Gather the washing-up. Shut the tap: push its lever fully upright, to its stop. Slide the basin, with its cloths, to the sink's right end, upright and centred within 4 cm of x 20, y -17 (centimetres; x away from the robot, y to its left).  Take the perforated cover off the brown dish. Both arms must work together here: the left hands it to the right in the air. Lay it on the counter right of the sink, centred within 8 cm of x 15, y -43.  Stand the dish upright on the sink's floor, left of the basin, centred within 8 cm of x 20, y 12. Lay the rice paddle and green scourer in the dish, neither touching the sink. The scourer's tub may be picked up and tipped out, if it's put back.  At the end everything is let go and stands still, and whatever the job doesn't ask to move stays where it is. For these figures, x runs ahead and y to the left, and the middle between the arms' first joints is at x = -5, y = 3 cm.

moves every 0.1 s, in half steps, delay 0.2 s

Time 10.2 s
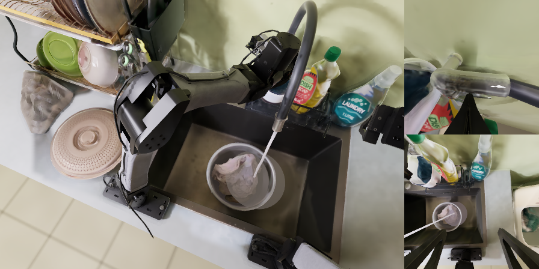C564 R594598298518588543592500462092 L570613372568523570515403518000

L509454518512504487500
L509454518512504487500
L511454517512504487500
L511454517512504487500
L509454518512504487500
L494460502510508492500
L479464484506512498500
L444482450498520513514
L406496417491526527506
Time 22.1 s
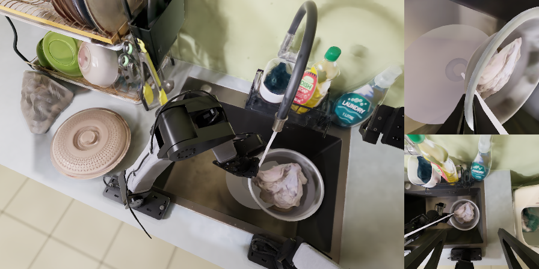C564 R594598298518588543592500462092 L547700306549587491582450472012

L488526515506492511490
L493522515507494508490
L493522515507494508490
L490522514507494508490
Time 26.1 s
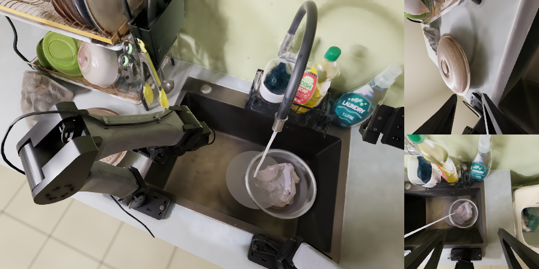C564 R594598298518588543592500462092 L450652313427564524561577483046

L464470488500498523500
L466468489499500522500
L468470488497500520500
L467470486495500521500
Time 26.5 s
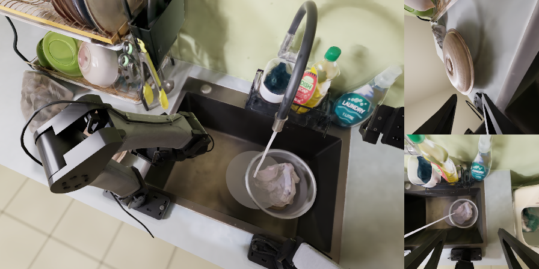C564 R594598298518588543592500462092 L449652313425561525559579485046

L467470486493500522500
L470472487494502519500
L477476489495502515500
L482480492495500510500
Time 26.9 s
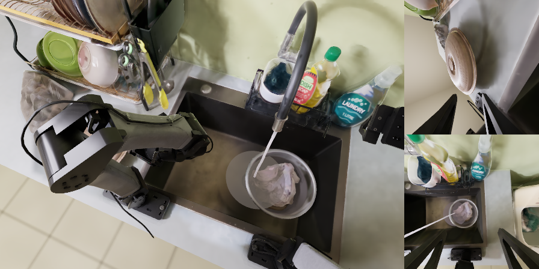C564 R594598298518588543592500462092 L447651312422557525555582485046

L490486495496500506500
L494492496
L497496499
hold
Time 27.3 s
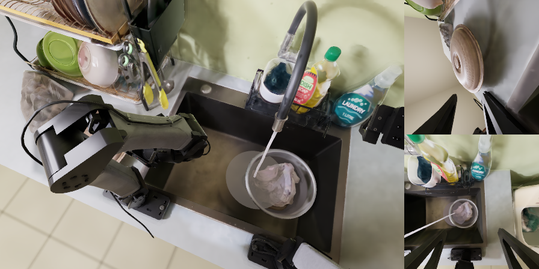C564 R594598298518588543592500462092 L445649311419553524551585483046

hold
hold
hold
hold
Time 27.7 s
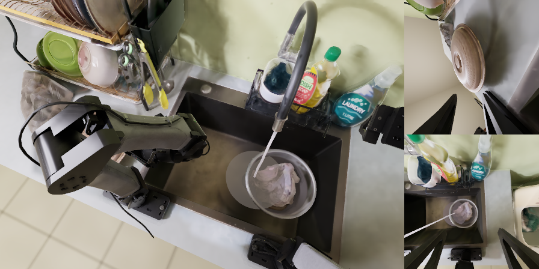C564 R594598298518588543592500462092 L445648311419554525551584483046

hold
hold
hold
hold
hold
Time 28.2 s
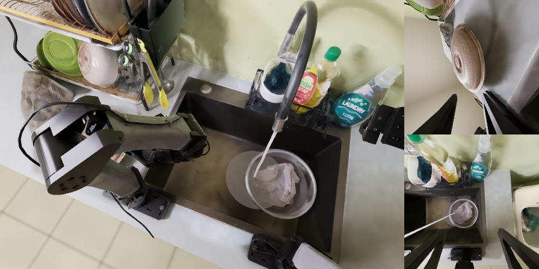C564 R594598298518588543592500462092 L445648311419554525551584482046

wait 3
L499520503503500503500
L496540501504500505500
L491566503505498509500
L490584508510498509500
L484572514512498504500
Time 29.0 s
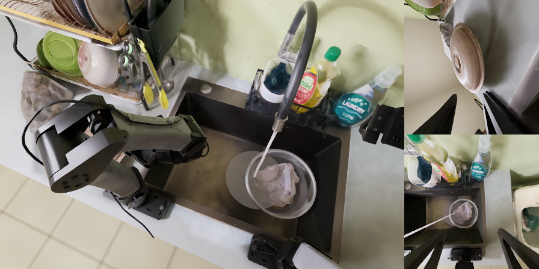C564 R594598298518588543592500462092 L443652311417551524547586480046

L478552521514500497500
L477528523514500493500
L477512523509504495500
L480502522507506495500
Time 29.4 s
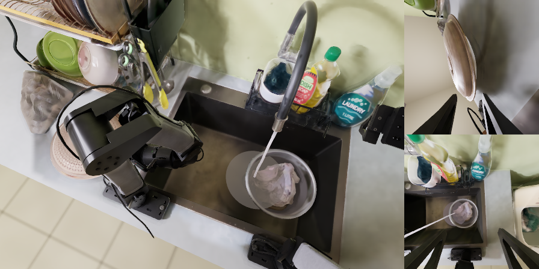C564 R594598298518588543592500462092 L438659312415547522545588484046

L483496519506506498500
L490498514504508499500
L497502510503508501500
L501506508502506499500
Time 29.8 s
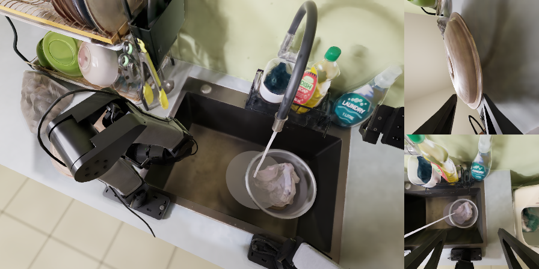C564 R594598298518588543592500462092 L435659313416548523546588486046

L500506506
L500506506
L502506506
L501506504
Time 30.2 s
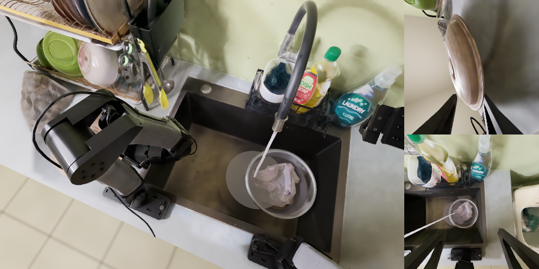C564 R594598298518588543592500462092 L435659314416548525545588484046

L501504504
hold
hold
hold
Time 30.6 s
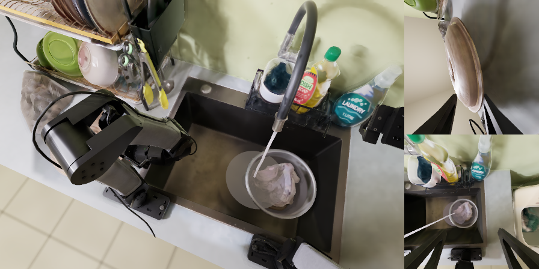C564 R594598298518588543592500462092 L435659315416548526546588485046

hold
L499492498
L499486498
L499476498
L499466498
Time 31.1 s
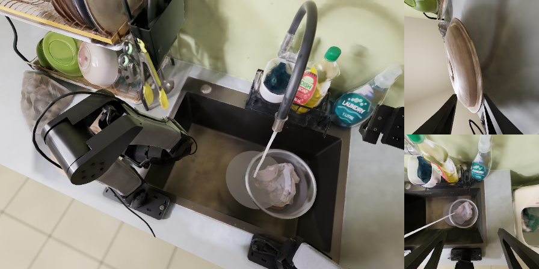C564 R594598298518588543592500462092 L436659315417549527547587486046

L499458496
L499454498496500506500
L497454497496500506500
L497456497494500506500
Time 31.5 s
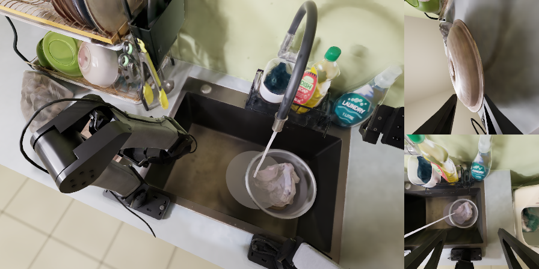C564 R594598298518588543592500462092 L436656315418550527548587488046

L497464497494500506500
L497472499494500506500
L497480497496500506500
L499482498496500506500
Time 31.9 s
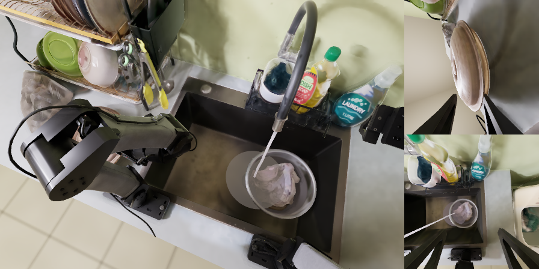C564 R594598298518588543592500462092 L436653315417549527548587487046

L500482500
L500482500
L500486500
L499490498
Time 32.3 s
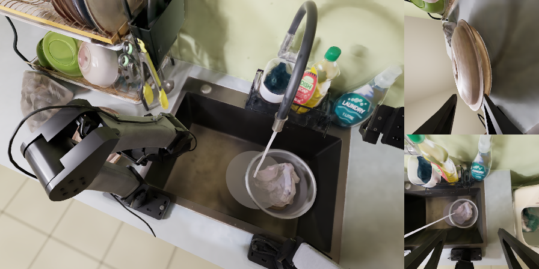C564 R594598298518588543592500462092 L436652315417549526547587486046

L499494498
hold
hold
hold
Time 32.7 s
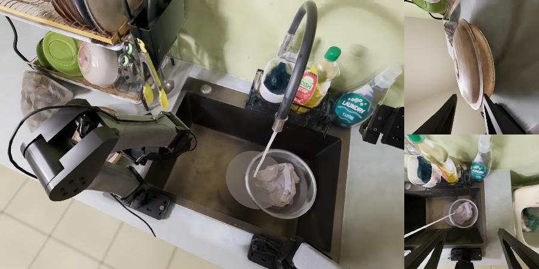C564 R594598298518588543592500462092 L435650314416548526545588485046

hold
L493506505502498493500
L488512507500498487500
L478518510496500484500
L476526515494504483500
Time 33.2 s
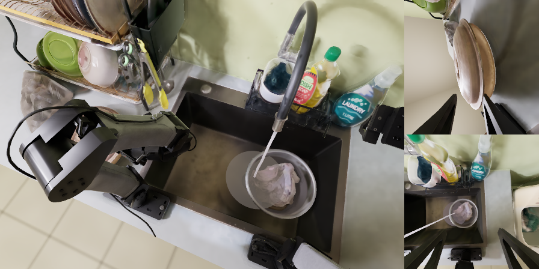C564 R594598298518588543592500462092 L434650314417550524549586487046

L470532517494508489500
L468536522494510494500
L469536526497512497500
L469536532499514498500
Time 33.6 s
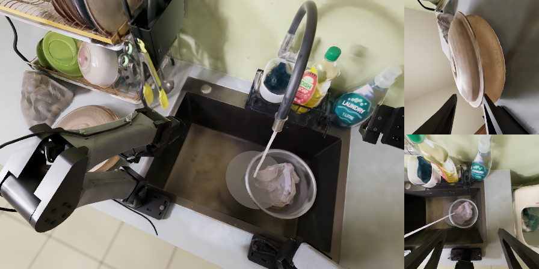C564 R594598298518588543592500462092 L428652314420556520554583486046

L475536537501514496500
L478534540502514493500
L480528544504514494500
L480524544504514494500
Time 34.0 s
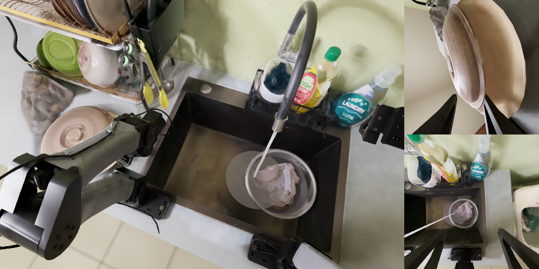C564 R594598298518588543592500462092 L422657314421558518556581483046

L478518544506512494500
L476512545507512495500
L480510545509512495500
L485508546511514494500
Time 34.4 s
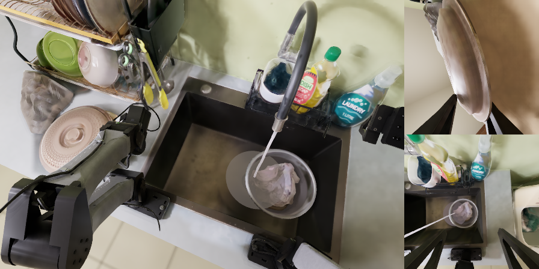C564 R594598298518588543592500462092 L416658316421559516556581481046

L494508543511514494500
L502508540512512493500
L507508536512512493500
L508510533512508493500
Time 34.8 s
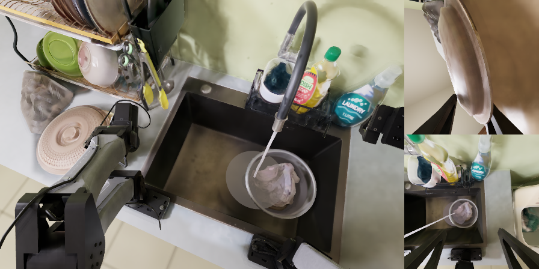C564 R594598298518588543592500462092 L414658317421559517556580479046

L506510530515508495500
L506510530515506495500
L506508528514506493500
L506504523512504493500
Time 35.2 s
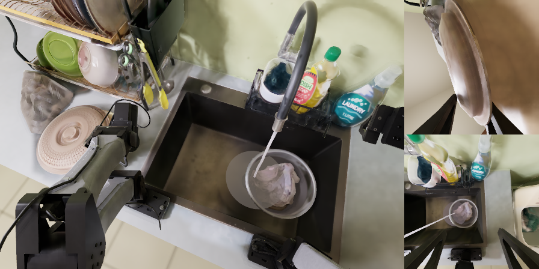C564 R594598298518588543592500462092 L414659318422559519555580478047

L506502521511504494500
L506502517509502497500
L505500513508502497500
L503500509
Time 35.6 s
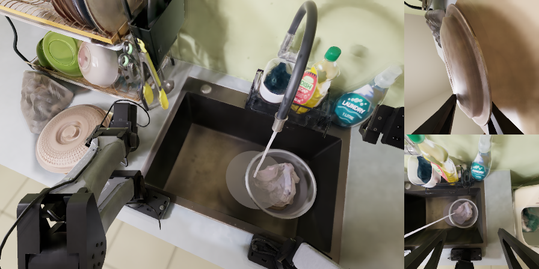C564 R594598298518588543592500462092 L414659320423560522556580480047

L501500504
hold
hold
hold
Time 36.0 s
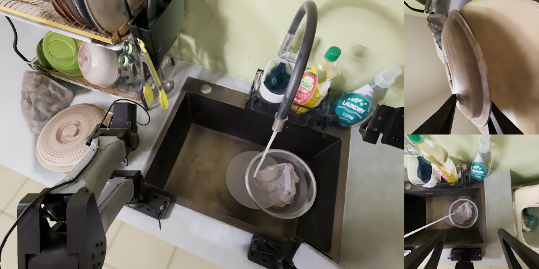C564 R594598298518588543592500462092 L414659321423560524557580482047

L499500498500500500460
L499500498500500500460
L504512494496500495462
L512528487489502487468
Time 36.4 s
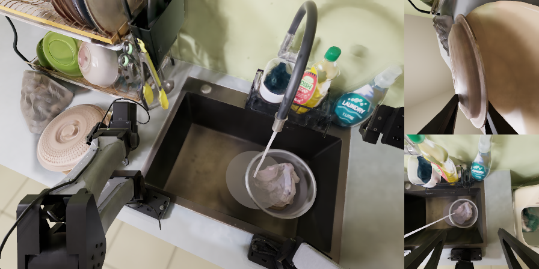C564 R594598298518588543592500462092 L413655323419553526552585487033

L514528486488502485469
L514530486488502485469
L512522487490502491490
L509514488492502495490
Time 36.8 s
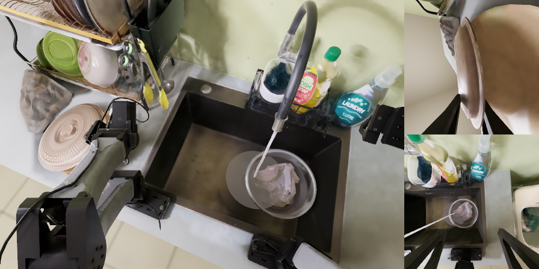C564 R594598298518588543592500462092 L413655323419553526551585487032

L506504487494502500490
L504496488494502502490
L498486490493502505490
L495476491493502505472
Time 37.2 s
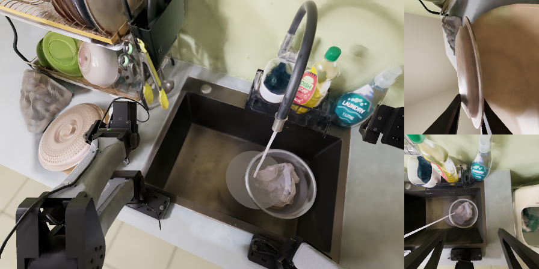C564 R594598298518588543592500462092 L412653323417549526548587489029

L488458496492504507473
L481444500492504507475
L470428506489504506477
L463422509487506505480
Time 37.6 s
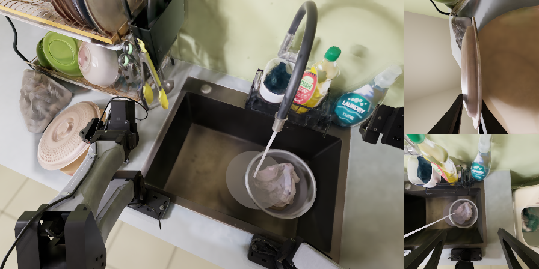C564 R594598298518588543592500462092 L410646323414543527543590493021

L460400512489506504481
L459384515491506505481
L463378515495504504490
L468384512495504504484
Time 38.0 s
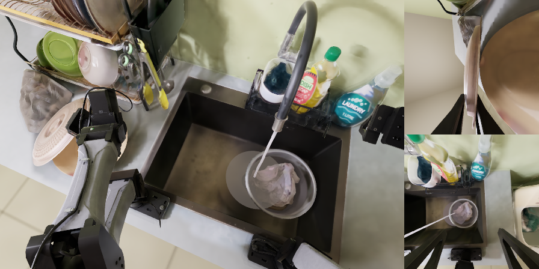C564 R594598298518588543592500462092 L404634325414544527543590489018

L479414506492502503485
L484436502492500503486
L490460497494500502486
L491470493
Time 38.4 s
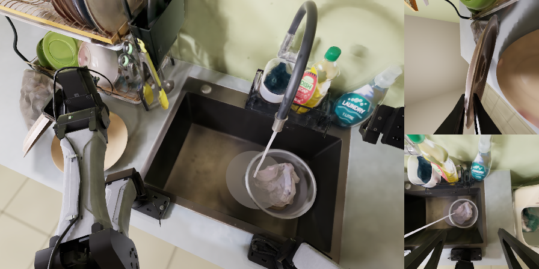C564 R594598298518588543592500462092 L400621327415544529542590488015

L491472493499496504490
L492466495502494506490
L492464495505494507490
L490464495506492506490
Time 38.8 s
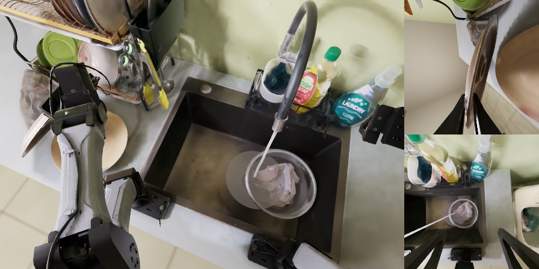C564 R594598298518588543592500462092 L400622328417547529544588483015

L490468495506492506490
L491478493504494505490
L493490492501494504490
L495496493
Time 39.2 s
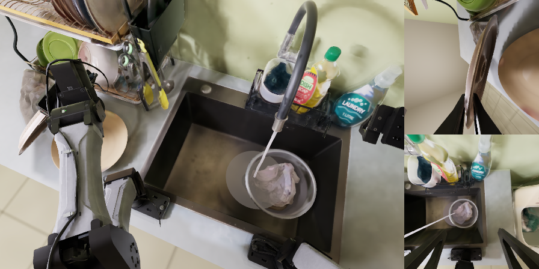C564 R594598298518588543592500462092 L400618328416545529543589485015

L499496496
hold
hold
hold
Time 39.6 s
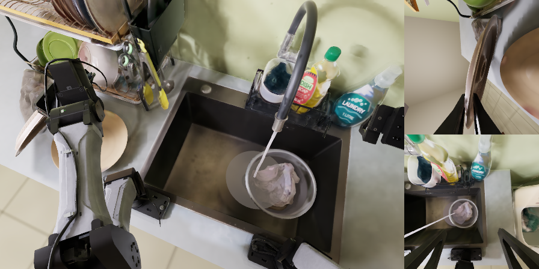C564 R594598298518588543592500462092 L399618327414544527542590486015

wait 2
L509480495494508506490
L517460488486514516490
L532424476474530528490
L545398467465540538490
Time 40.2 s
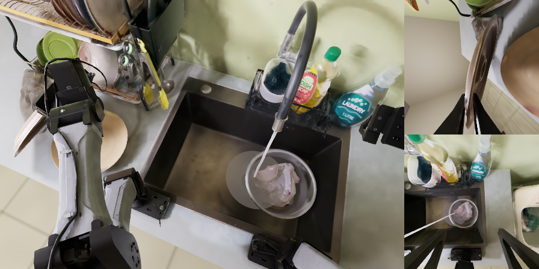C564 R594598298518588543592500462092 L400614326414542529538591482015

L561412469462554535490
L570440477456562531490
L580490492454568519490
L589518504455574510490
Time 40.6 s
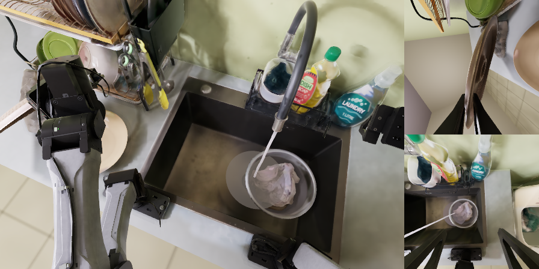C564 R594598298518588543592500462092 L410598322418530548515593467015

L595540517457580499490
L602550518461582493490
L611550519467582484490
L622550520471586479490
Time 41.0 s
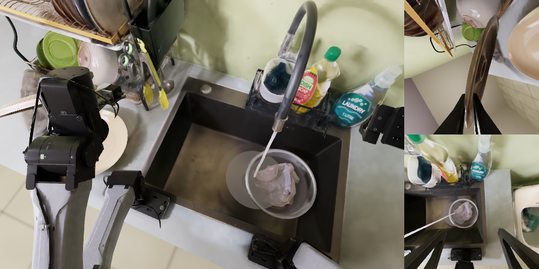C564 R594598298518588543592500462092 L423600323439539569498586449015

R485510495505488496500 L628546513475584471490
R469520492507476491500 L634542505478582463490
R443536484515454484488 L645534496481578454490
R426534484526438478488 L656528490482576445490
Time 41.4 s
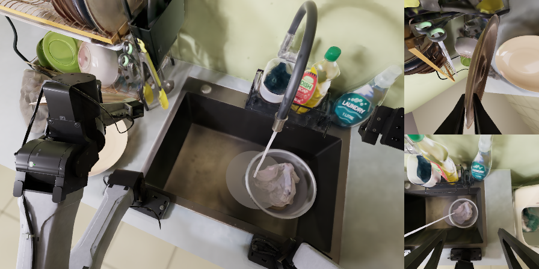C564 R591602295516589543594499466089 L439605325472553580488581442015

R413534489535424473486 L665524487480572439490
R412532498539418471492 L667524484477564436490
R409534507542416470491 L673524484471562436490
R407536512543416472494 L676522486468558435490
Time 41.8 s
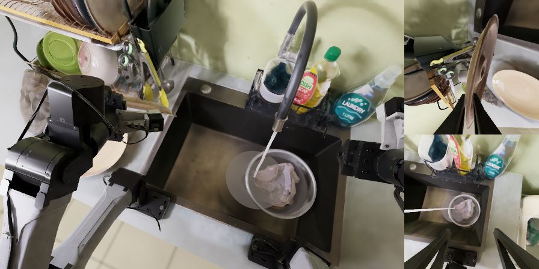C564 R580610290510583554599493492073 L459607324510560579486580442015

R402536516548416474494 L679530489466556436490
R400534517551416477500 L686536490468558435490
R397532520555418480500 L681562483466558440490
R394530524558418483500 L672574476467556444490
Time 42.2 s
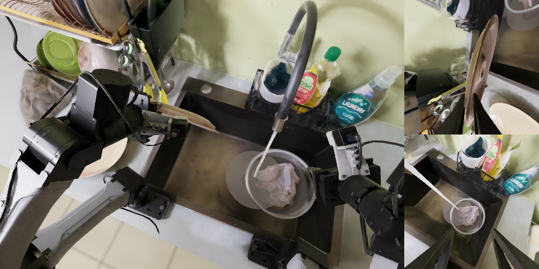C564 R566621288495572569595481526066 L482613322545565561488573432015

R398524524557424486500 L644574474474548452490
R404520522555430489500 L620566474481542458490
R426502520548444491500 L591536480489532464490
R445492518540458492500 L572518482493526469490
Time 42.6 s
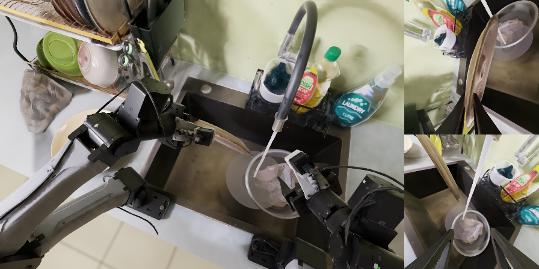C564 R551630289472557577578467553066 L501629320566565539484562423015

R469480515530474495500 L551498484497520474490
R478480510524482496500 L538494482497518480490
R486482507516488498500 L527496482496514484490
R489488504513490500500 L523500481495514487490
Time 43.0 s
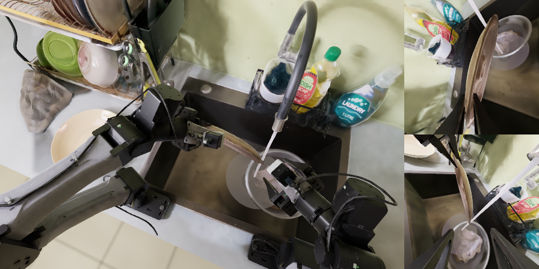C564 R545631291462549579570459559066 L507632320572561534484562423015

R488492502510492498500 L520504480494514489490
R488492502510492498500 L520506480494514489490
R492494501508494499500 L517504481495512491490
R494494502504496501500 L512502485495510493490
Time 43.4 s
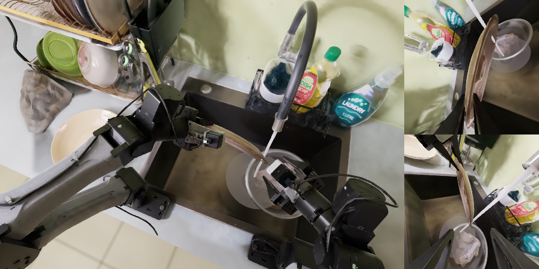C564 R544630291461546579568456559066 L508631319574559533484562424015

L507500491496506495490
L505500496
hold
hold
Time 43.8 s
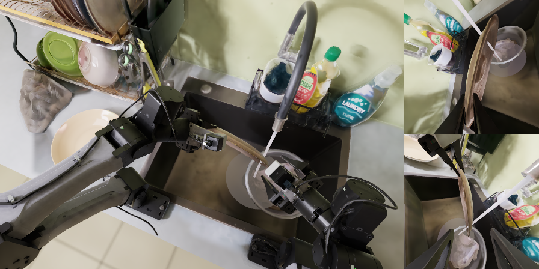C564 R544629291459544580567455559066 L510631317578556528483562423015

L496502501
L496502501
hold
hold
